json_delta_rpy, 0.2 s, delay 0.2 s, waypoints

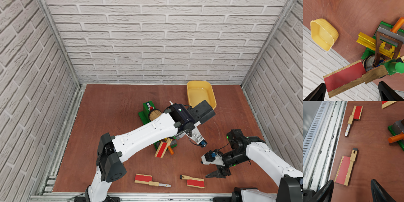R 134 -177 101, -12 72 -68, 99 11 -6, 62. L 285 -70 249, 59 -12 -80, -50 73 -47, 81. Camera -131 70 901, 63 0 -77, 0 -100 0

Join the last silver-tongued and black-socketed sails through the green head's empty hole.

{"right": {"position": {"x": -18.8, "y": -6.4, "z": -15.3}, "rotation": {"roll": -10.1, "pitch": 5.5, "yaw": -3.8}, "grip": 0.69}, "left": {"position": {"x": -11.6, "y": 11.9, "z": 0.8}, "rotation": {"roll": 4.3, "pitch": 1.1, "yaw": 0.8}}}
